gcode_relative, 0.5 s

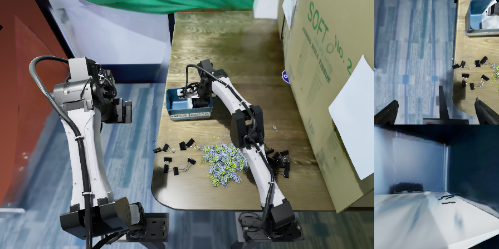R 560 19 50, 31 35 -88, 93 9 37, 46. L 267 280 321, 48 3 -88, 3 -100 -2, 92. Camera -149 42 866, 57 2 -82, 0 -100 -2

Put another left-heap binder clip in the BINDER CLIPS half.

T1 G91 G1 X-2.6 Y6.2 Z88.7 A3.5 B-7.2 C-0.8 S44.8
